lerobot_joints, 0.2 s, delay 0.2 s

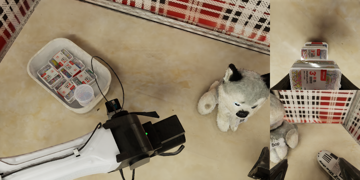R joints 2 91 16 63 3 -2, 381 -303 113, 98 -3 -21, -2 -100 4, 90. L joints -47 110 90 -69 -14 -87, 280 67 105, 18 14 -97, 64 -77 0, 68. Camera 150 -1 782, 39 14 -91, 33 -94 0
{"right_j1.pos": 1.9, "right_j2.pos": 91.0, "right_j3.pos": 15.9, "right_j4.pos": 63.1, "right_j5.pos": 3.3, "right_j6.pos": -1.5, "right_grip.pos": 100, "left_j1.pos": -46.7, "left_j2.pos": 110.0, "left_j3.pos": 89.7, "left_j4.pos": -68.7, "left_j5.pos": -13.8, "left_j6.pos": -86.9, "left_grip.pos": 75}

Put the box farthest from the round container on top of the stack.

{"right_j1.pos": 1.9, "right_j2.pos": 91.0, "right_j3.pos": 15.9, "right_j4.pos": 63.1, "right_j5.pos": 3.3, "right_j6.pos": -1.5, "right_grip.pos": 100, "left_j1.pos": -46.8, "left_j2.pos": 110.0, "left_j3.pos": 89.8, "left_j4.pos": -69.3, "left_j5.pos": -14.6, "left_j6.pos": -87.0, "left_grip.pos": 64}
